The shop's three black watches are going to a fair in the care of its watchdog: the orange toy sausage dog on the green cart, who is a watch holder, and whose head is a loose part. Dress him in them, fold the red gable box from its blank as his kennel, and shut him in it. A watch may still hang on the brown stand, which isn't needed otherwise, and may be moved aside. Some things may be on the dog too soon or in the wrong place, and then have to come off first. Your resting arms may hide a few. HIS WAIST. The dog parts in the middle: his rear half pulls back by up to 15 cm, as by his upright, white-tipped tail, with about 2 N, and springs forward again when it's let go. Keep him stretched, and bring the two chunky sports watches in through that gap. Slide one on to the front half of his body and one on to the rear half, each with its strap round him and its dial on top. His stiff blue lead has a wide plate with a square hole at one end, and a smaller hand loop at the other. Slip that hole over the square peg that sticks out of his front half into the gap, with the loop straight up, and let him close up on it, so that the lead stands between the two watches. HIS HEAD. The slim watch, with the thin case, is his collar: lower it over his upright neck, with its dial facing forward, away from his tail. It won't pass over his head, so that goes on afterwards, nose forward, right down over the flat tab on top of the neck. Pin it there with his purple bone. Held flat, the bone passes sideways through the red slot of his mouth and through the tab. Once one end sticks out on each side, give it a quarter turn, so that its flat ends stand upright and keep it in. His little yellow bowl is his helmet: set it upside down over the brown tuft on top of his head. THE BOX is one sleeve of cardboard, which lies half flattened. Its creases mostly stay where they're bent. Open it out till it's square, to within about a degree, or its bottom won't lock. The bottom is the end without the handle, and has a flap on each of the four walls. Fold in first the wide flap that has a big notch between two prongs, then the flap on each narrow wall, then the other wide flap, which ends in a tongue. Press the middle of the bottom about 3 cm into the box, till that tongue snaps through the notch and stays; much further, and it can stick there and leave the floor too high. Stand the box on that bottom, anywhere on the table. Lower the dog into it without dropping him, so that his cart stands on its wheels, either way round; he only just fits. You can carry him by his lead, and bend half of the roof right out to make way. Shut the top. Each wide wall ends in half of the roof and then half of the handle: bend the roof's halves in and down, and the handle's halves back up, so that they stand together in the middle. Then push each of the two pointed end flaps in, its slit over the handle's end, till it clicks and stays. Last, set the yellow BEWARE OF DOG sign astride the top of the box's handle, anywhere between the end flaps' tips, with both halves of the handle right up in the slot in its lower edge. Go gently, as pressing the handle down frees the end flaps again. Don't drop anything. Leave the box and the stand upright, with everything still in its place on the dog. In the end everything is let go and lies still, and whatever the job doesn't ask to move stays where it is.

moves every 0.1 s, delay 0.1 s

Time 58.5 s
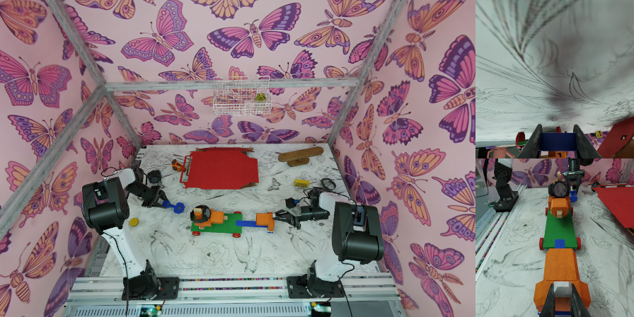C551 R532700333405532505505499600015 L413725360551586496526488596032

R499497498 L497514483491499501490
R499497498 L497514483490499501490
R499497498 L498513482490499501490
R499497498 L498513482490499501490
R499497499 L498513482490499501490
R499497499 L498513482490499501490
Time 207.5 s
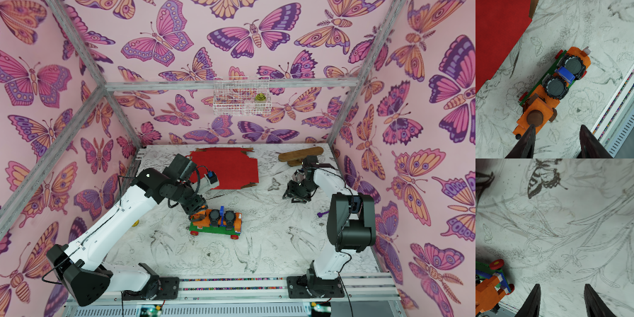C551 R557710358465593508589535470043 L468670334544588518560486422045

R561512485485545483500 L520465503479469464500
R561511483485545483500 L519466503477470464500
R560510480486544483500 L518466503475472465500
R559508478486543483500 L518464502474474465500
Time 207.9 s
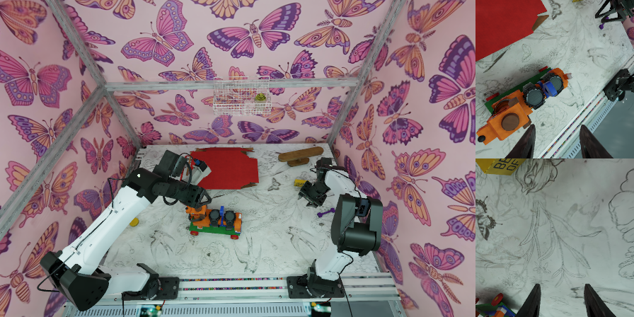C551 R574713355481598508570519431043 L471664335562577517573452452045

R553507479488539485500 L517463502473476465500
R547505480489535486500 L515463500472477465500
R537504483490527488500 L513462500470479466500
R530504486491521490500 L512461499469481466500
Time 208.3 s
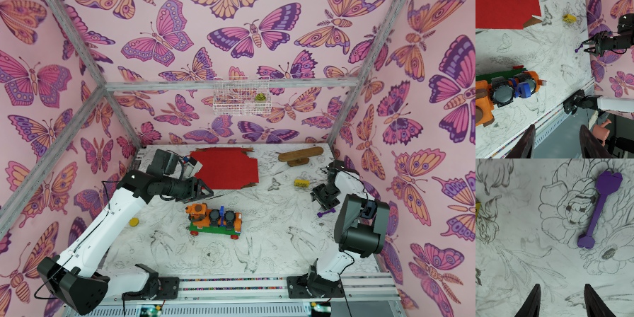C551 R587713351492600504542507410043 L474659336577563515564424491045

R521503490493513492500 L510460498469484467500
R515503493495508493500 L509462496468487468500
R511504494495504494500 L507463495471490471500
R509505495496503495500 L506465495474493474500
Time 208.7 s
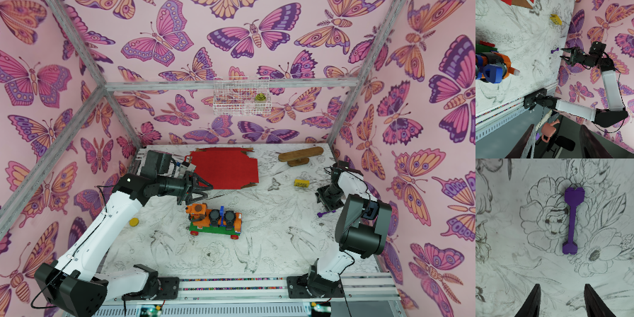C551 R590713350495600503534504406043 L475653336588546512541414530045

R509505495496502495500 L505469494481496479500
R508505495496502496500 L504472495487498483500
R508505495496501496500 L503476495494500487500
R508504495496501496500 L502479496498501491500
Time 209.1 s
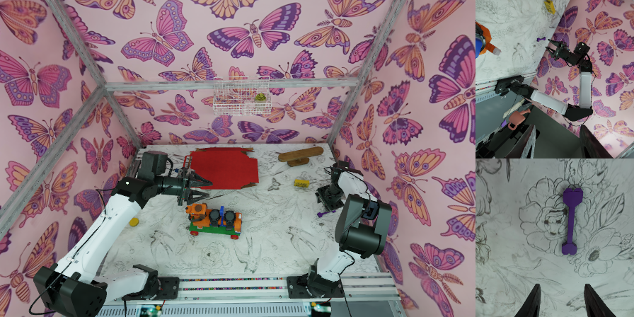C551 R590713350496600503533504406043 L476650336593536510527417549045

R508505495496501496500 L502481496501502493500
R508505495496501495500 L501483497503502494500
R508504495496501496500 L501483497504502495500
R508504495496501496500 L501484497505502495500
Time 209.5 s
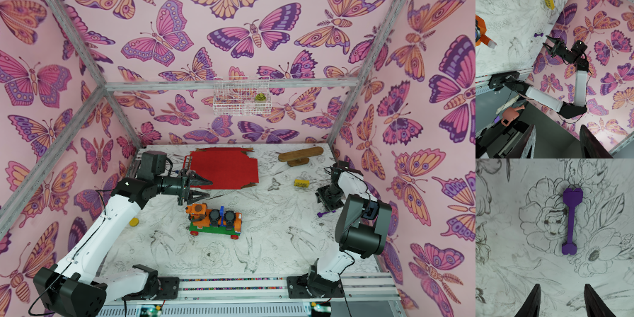C551 R590713350496600503533504406043 L476649335593534509525418552045

R508505495496501496500 L501484497505502495500
R508505495496501496500 L501484497505502495500
R508505495496501496500 L501484497505502495500
R508504495496501496500 L501485497505502495500
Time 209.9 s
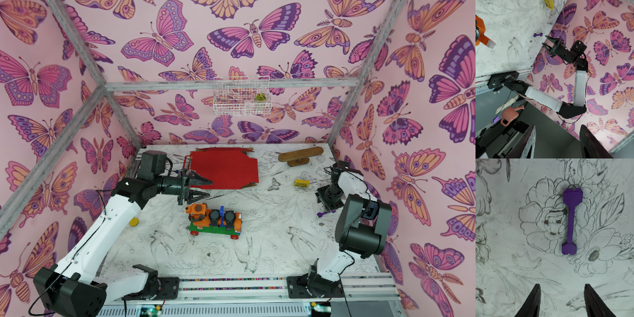C551 R590713350496600503533504406043 L476649336593534510525418552045

R508505495496501496500 L501485497505503495500
R508504495496501496500 L500485496505503496500
R507504495496501496500 L500485496505503496500
R506504496496501497500 L500486497505502496500
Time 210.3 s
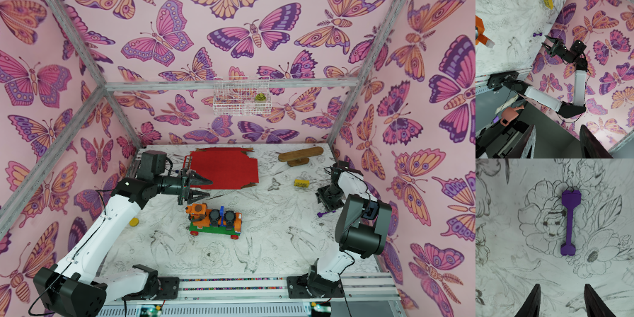C551 R591713350497600502533503406043 L476649336594534509524418552045

R506504496496501497500 L500485497505502496500
R506504496497501497500 L500485497505502496500
R506504497497501497500 L500485497505502496500
R506504497497501497500 L500485497505502496500
R506504497497501497500 L500485497505502496500
R506504497497501497500 L501486497505502496500
